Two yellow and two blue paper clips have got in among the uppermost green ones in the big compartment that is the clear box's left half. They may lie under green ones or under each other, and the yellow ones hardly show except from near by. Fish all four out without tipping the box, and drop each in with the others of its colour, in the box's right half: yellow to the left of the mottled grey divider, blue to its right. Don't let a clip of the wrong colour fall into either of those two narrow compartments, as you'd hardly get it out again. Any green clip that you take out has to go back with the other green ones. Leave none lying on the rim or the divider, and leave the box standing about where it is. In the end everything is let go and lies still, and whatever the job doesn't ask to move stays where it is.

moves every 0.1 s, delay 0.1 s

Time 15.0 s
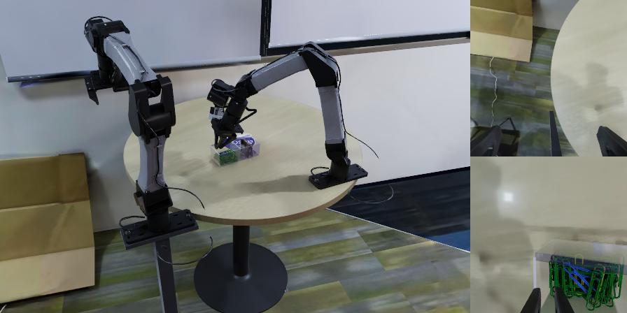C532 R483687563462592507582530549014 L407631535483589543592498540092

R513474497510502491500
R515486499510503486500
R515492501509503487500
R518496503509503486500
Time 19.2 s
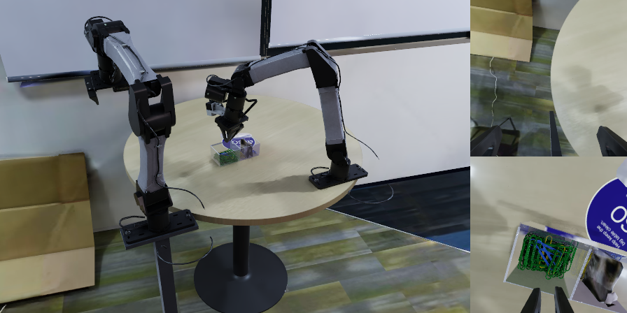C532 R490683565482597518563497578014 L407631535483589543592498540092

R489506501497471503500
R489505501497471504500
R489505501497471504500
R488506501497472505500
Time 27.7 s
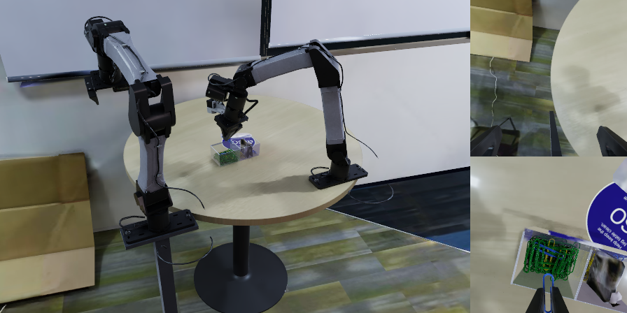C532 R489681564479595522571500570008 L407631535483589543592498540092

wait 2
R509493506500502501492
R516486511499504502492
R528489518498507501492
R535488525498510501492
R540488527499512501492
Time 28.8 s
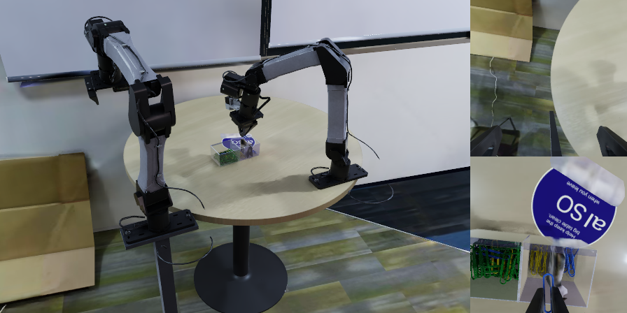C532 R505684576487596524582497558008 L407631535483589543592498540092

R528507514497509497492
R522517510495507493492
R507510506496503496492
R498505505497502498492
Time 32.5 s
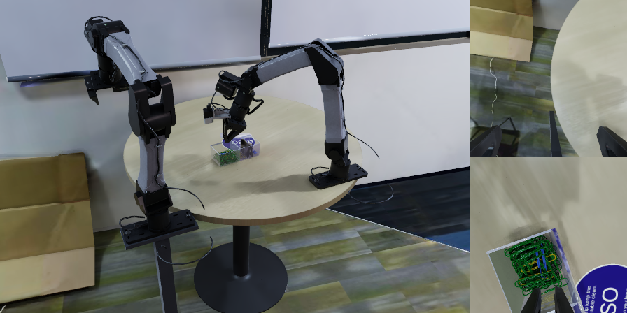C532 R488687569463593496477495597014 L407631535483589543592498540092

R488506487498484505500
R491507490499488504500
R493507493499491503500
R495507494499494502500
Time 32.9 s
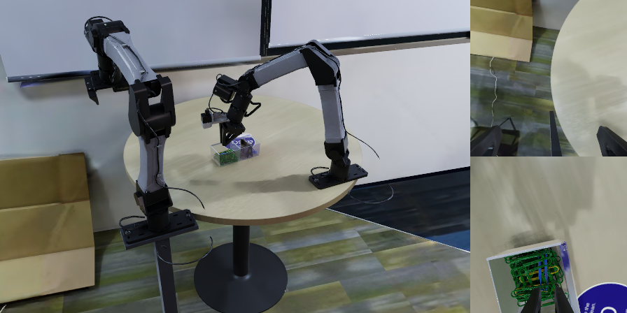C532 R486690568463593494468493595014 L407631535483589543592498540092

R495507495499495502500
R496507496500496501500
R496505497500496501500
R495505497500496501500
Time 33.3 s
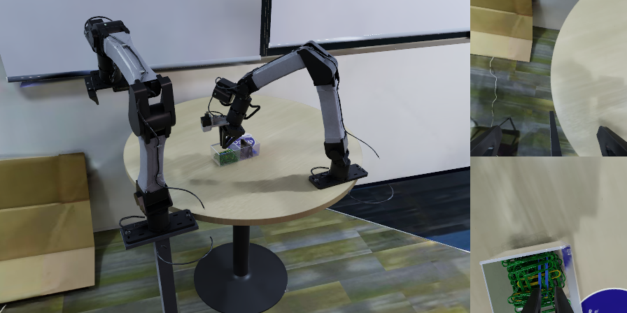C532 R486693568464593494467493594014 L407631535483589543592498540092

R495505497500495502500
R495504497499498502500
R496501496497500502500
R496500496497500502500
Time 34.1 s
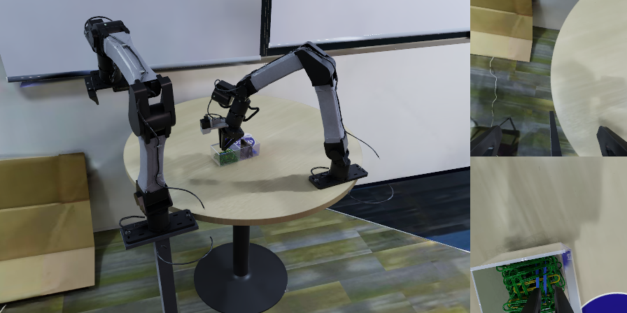C532 R486694568465593495467493594014 L407631535483589543592498540092

R497499495498499502500
R497499496498499502500
R497499496498499502500
R497499495498499502500
R497499495498499502500
R497499496498499502500
R497498496498499502500
R497498496498499502500
R497501494497499501500
R498505492497498500500
R498509492496498499500
R499511492496498498500
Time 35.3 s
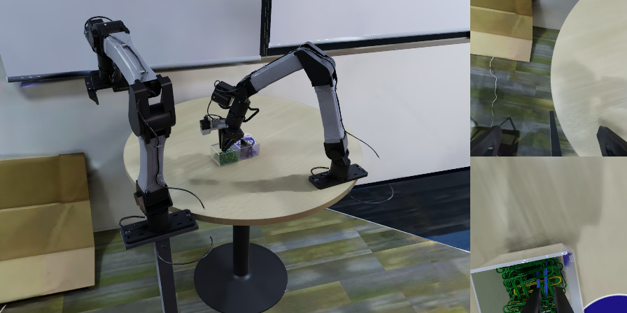C532 R486696568466594494467494594014 L407631535483589543592498540092

R500512493496499498500
R499511494496499498500
R499510494496499498500
R500511493496499498500
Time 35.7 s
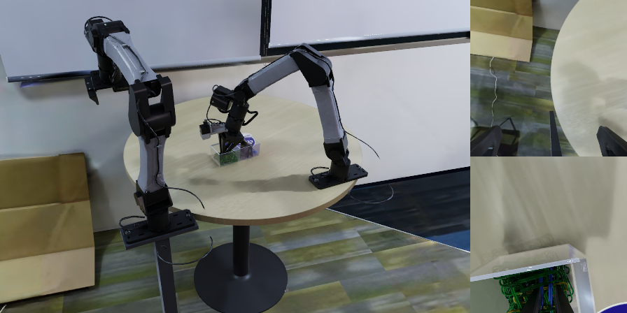C532 R486699567468595493467496594014 L407631535483589543592498540092

R500510494496499498486
R499508494497499499486
R500507495497499499493
R499506495497499499493
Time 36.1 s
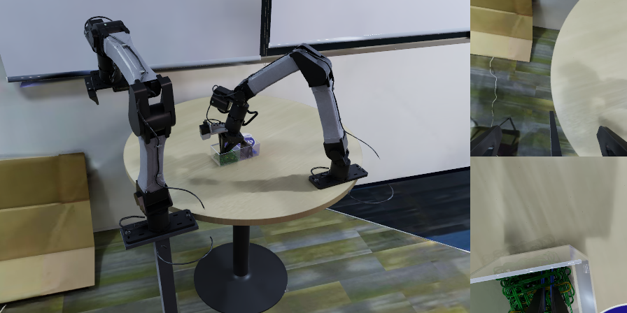C532 R486699567468594493467496594008 L407631535483589543592498540092

R499506495497499499493
R499505495
R498494496499499503493
R496483497500499506493
R496473497501499508493
R496462497502499511493
R496452498504499513493
R496446500505500515493
R498448499503504512493
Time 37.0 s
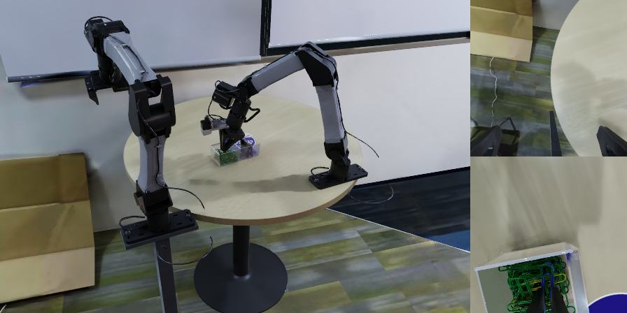C532 R486691568462592496467490594008 L407631535483589543592498540092

R501453497500508508493
R502465495497514503493
R502471494495519501493
R501483495494522498493
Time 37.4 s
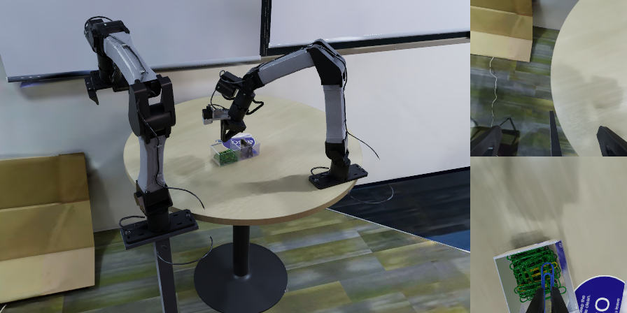C532 R487685567460592501478490597008 L407631535483589543592498540092

R501492496493523496493
R501493498494518497493
R500493498495519498493
R500492497495521498493
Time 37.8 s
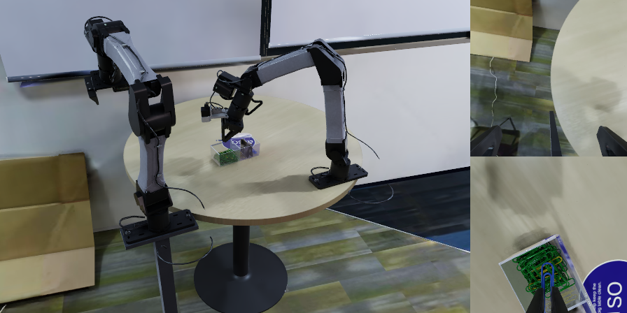C532 R488684567464593504497494600008 L407631535483589543592498540092

R500490496495524498493
R499488497495526499493
R500489498495527499493
R501490498496527499493
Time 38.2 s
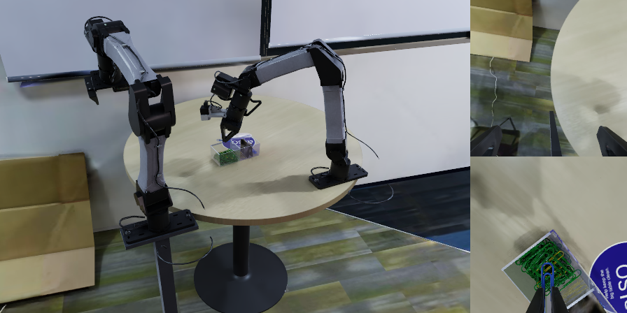C532 R488683565468594509520497598008 L407631535483589543592498540092

R501490498496527499493
R502490498497527499493
R502490499497528499493
R503491499498528500493
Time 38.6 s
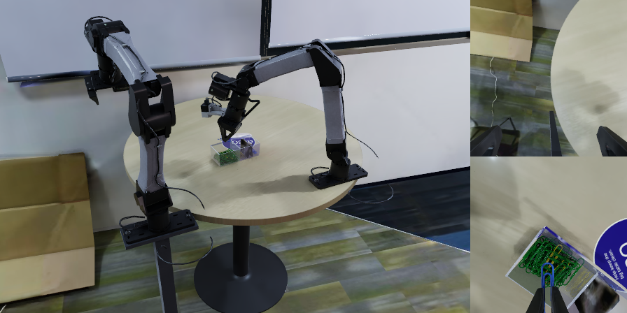C532 R488682565473595515544499590008 L407631535483589543592498540092

R503490499499527500493
R504490499499526500493
R503489500499522500493
R503490501499518500493
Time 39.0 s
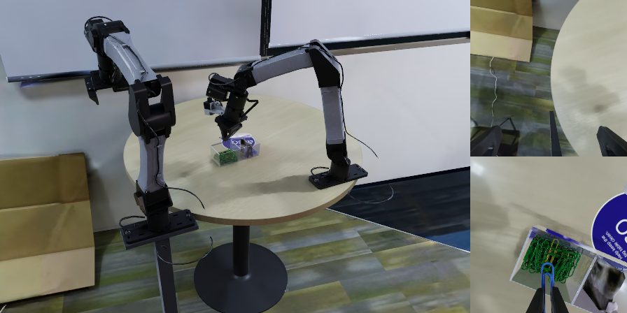C532 R488681564477595520564499576008 L407631535483589543592498540092

R503495501500511500493
R502499501500507500493
R500502501500503501493
R501503500
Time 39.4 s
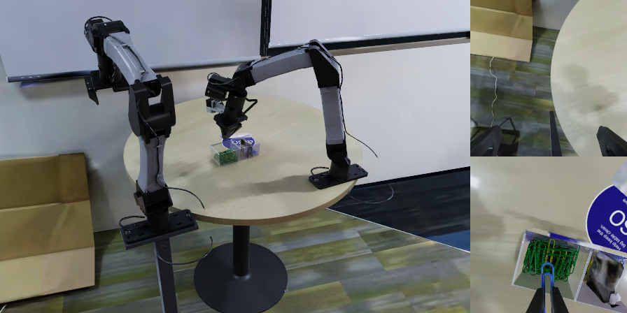C532 R489681565478595522571500570008 L407631535483589543592498540092

R501503499
hold
hold
hold
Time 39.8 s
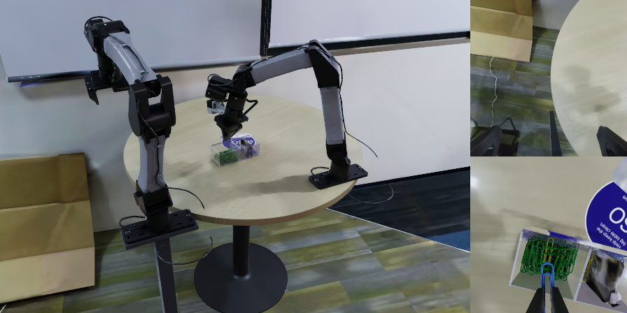C532 R489682565479595522572499570008 L407631535483589543592498540092

R507493505500502502493
R516486510499505503493
R528488517498507502493
R535486523499510502493
R540487526499511502493
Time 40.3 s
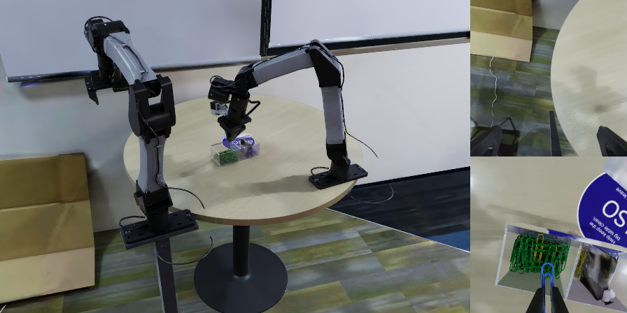C532 R496683568483596523575498566008 L407631535483589543592498540092

R541490523499511501493
R531492516498508501493
R529493515498509501493
R531495516498509500493
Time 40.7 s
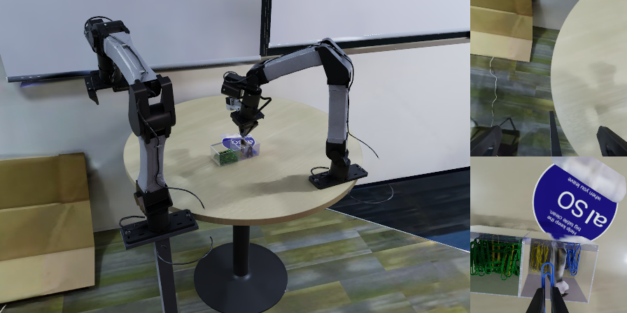C532 R506684575487596524582497557008 L407631535483589543592498540092

R530508513497508496493
R524517509495507493493
R509511505496503495493
R499505505497502498493
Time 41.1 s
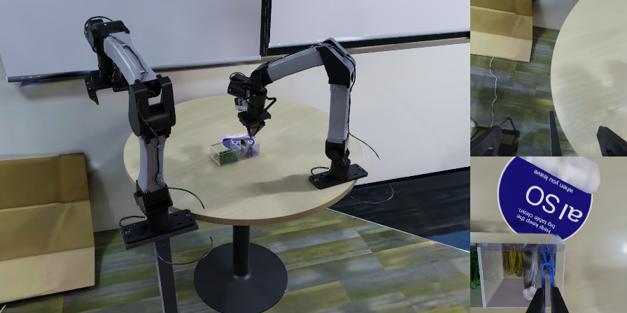C532 R512688579493597523586494551008 L407631535483589543592498540092

R498499504498501500514
R496493504499501502507
R496491504
R496491504
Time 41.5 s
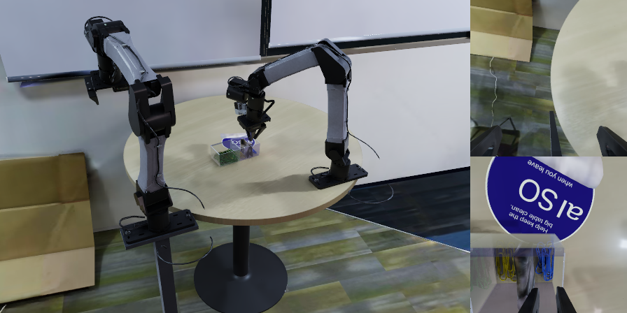C532 R513690579496598522585493551015 L407631535483589543592498540092

R497492504
R497492504
R497493503
R501484502502501505500
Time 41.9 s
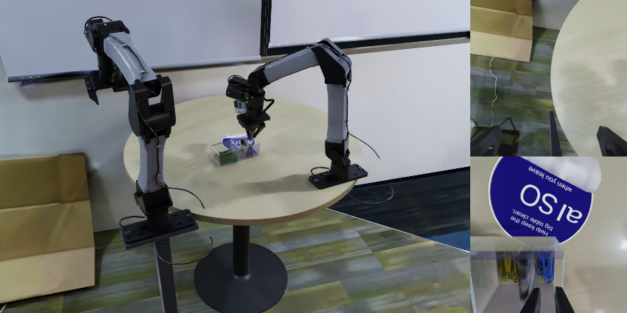C532 R512689580495597522586493551015 L407631535483589543592498540092

R503473503505501509500
R492476499504499509500
R481482494503498507500
R469491489502497505500
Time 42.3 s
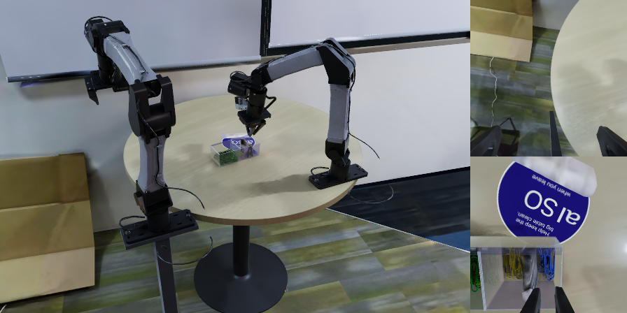C532 R511685580490597524586496551015 L407631535483589543592498540092

R458492486502497505500
R468494490502499504500
R468494491502500504500
R466493490502501505500
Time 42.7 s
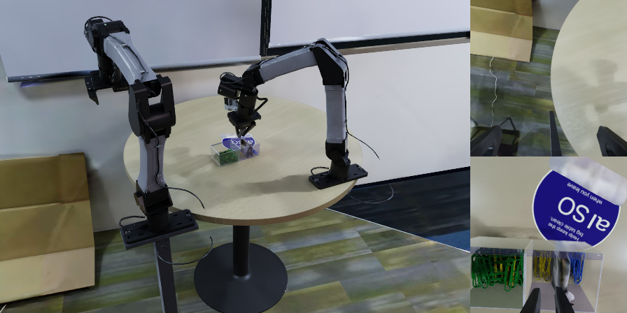C532 R501685575486596524584498554015 L407631535483589543592498540092

R469493492502501504500
R466495488502501505500
R466495489502502505500
R471495492502502505500
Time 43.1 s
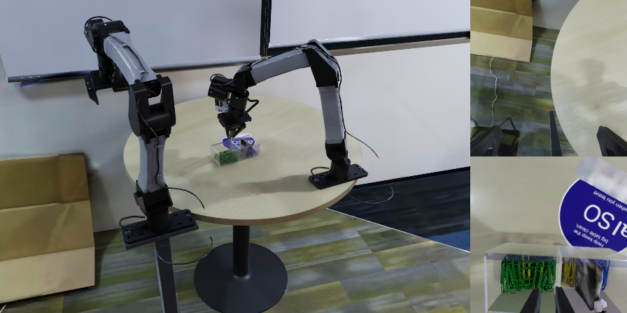C532 R490684572483595525584501554015 L407631535483589543592498540092

R475500493502501503500
R480505495502501502500
R484504498502501502500
R491507498502501500500
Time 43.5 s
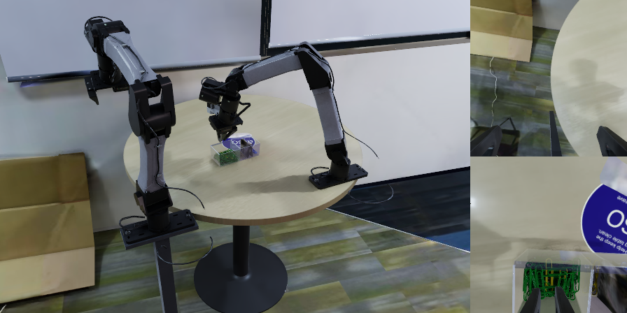C532 R484687569482595526584501554015 L407631535483589543592498540092

R497507500
R499509501502501499500
R500510500
R503514499501500497500
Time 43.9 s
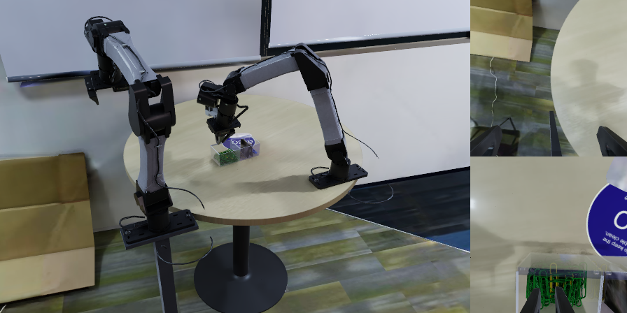C532 R483688570482595527585501553015 L407631535483589543592498540092

R505514498501500496500
R505513498501499496500
R504513498501499497500
R504513498500499497500
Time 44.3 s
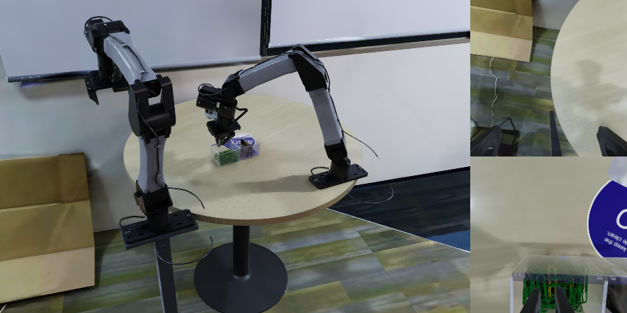C532 R484691569484595527585499552015 L407631535483589543592498540092

R504511498
R503508498
R503507498
R503506498
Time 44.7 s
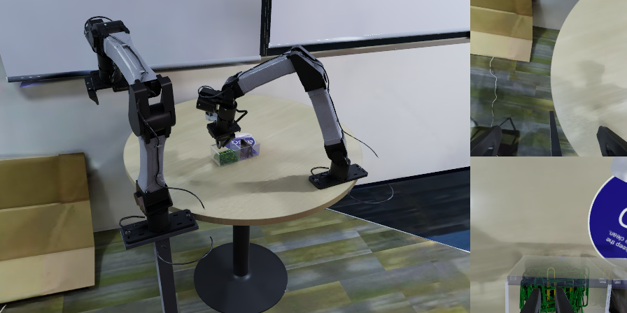C532 R484693569485595527585499552015 L407631535483589543592498540092

R503506498
R504506498
R504506498
R504506498
R503505498
R503505498
R503505498
R503504498
R503504499
R502504498
R502504498
R502504499
R502504499
R502504498
R502504498
R502503499
R502503499
R502504498
R503508498500499497500
R504512498500499496500
R505516498500499495500
R505516498500499495500
R505516498500499495500
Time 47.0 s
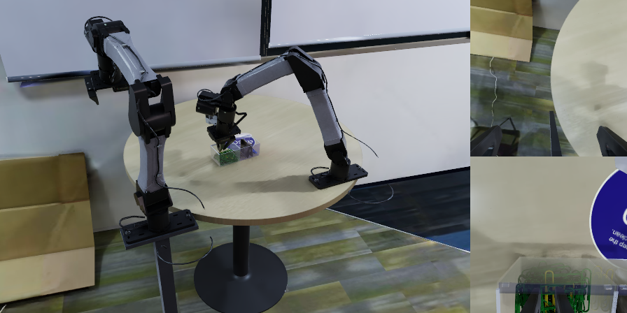C532 R485696569488596526585496552015 L407631535483589543592498540092

R505516498500499495500
R505515498500499495500
R506515498500499495500
R505510498500499496485
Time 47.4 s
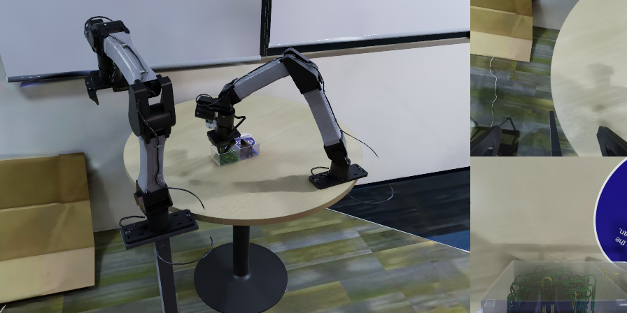C532 R486699569491596526585494552015 L407631535483589543592498540092

R504509498500499496485
R505507498500499497493
R505507498500499497493
R505506498500499497493
R505505498500499497493
R505496497501499499493
R504488497501499501493
R505483494501498503493
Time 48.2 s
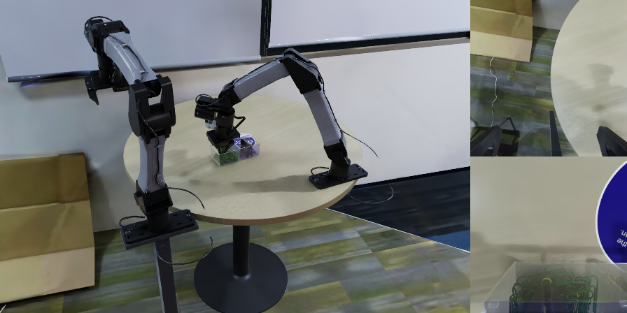C532 R485699569490596526585494553008 L407631535483589543592498540092

R505479492501498504493
R502477487498497508493
R496476483495497511493
R493478488493500515493
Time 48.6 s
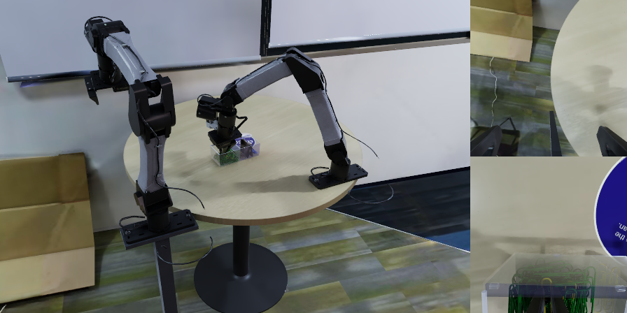C532 R487698567488596526584496554008 L407631535483589543592498540092

R488481493492501518493
R486482494492502519493
R483480493492501519493
R484473494494501519493
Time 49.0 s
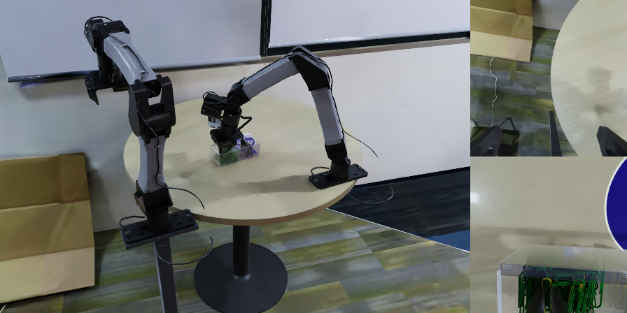C532 R485697565478595521584508553008 L407631535483589543592498540092

R486466495495500518493
R491455496500498515493
R495446496504496512493
R503450498505494505493
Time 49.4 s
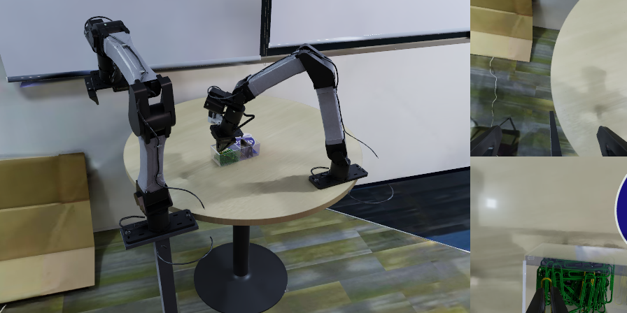C532 R483690564467592519583518553008 L407631535483589543592498540092

R510456500506493498493
R515471502507492490493
R518483502506492487493
R520492502506492485493
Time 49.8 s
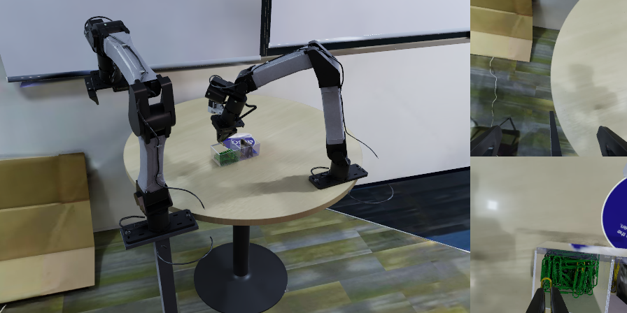C532 R485682565470593522581512557008 L407631535483589543592498540092

R517497501504494487493
R514496501503494487493
R513493500503493488493
R507494500502495492493
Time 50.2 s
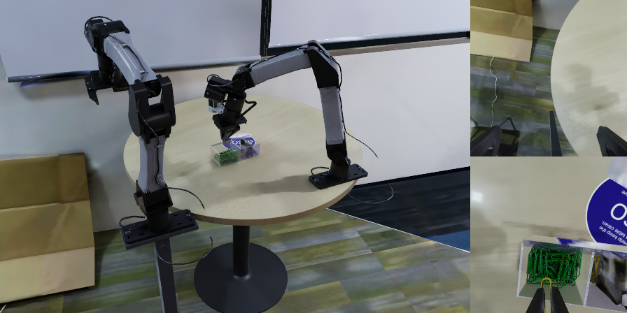C532 R488682565479595524580502561008 L407631535483589543592498540092

R505497499502498496493
R501502499501500499493
hold
R501501499
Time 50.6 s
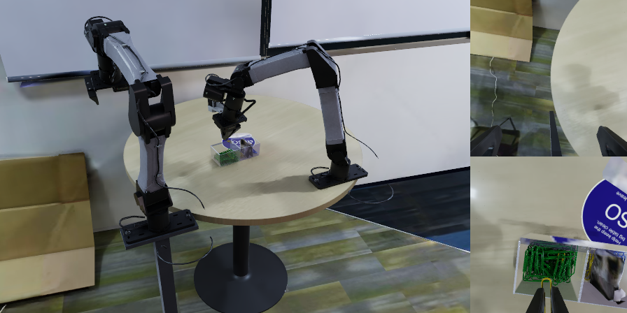C532 R488681565480595525579500561008 L407631535483589543592498540092

R502502499
R502502499
R502502499
R502502499
R502502499
R502501499
R502502499
R502502500
R502501500
R502501500
R502501499
R502501500
R502501500
R509495505499502500493
R516488510498504501493
R525492516498507500493
R531494522498509499493
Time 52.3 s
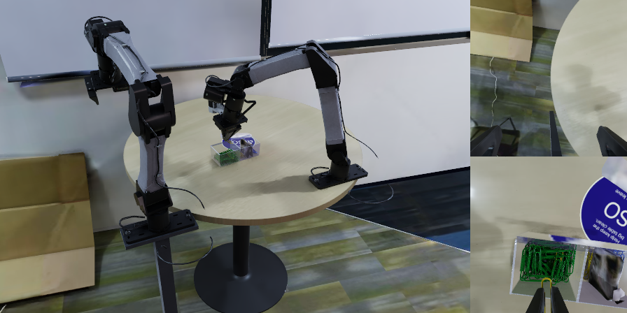C532 R491683567483595525580498560008 L407631535483589543592498540092

R532496523498510499493
R529497522497510499493
R523508515497507496493
R518518509496505493493
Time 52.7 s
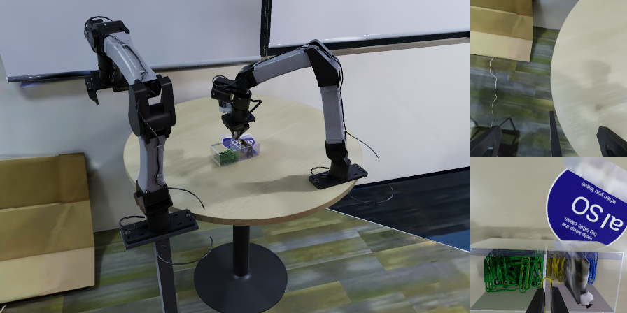C532 R499686574490596525585495552008 L407631535483589543592498540092

R506511504496503496493
R498505504497502498493
R497500504498502500514
R496494504498502502507
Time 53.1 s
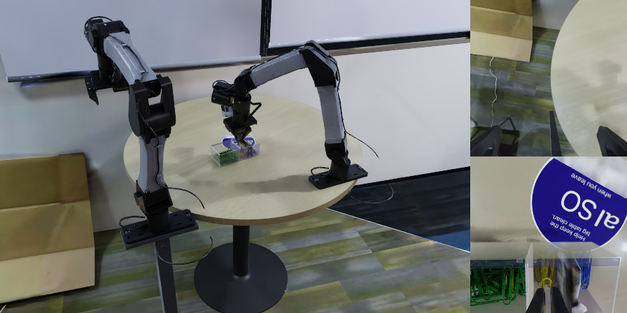C532 R500691575495597524586492551009 L407631535483589543592498540092

R496492504499502502500
R497492504
R497493504
R498493503
